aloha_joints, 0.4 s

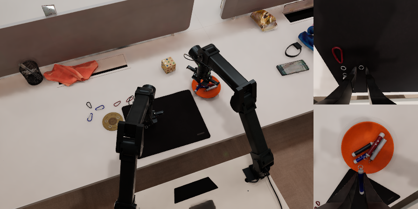R joints 12 138 135 -82 5 68, 473 -221 71, 7 -8 -99, -84 -55 -1, 12. L joints -27 126 102 -66 -1 -27, 366 101 24, -2 2 -100, -4 -100 -1, 22. Camera -238 265 1246, 49 -17 -86, -33 -94 0
[-0.473, 2.192, 1.778, -1.156, -0.024, -0.468, 0.25, 0.205, 2.410, 2.348, -1.438, 0.096, 1.186, 0.14]

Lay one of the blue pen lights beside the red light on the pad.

[-0.296, 2.190, 1.857, -1.224, -0.024, -0.175, 0.25, 0.467, 2.308, 2.163, -1.340, 0.060, 1.109, 0.00]
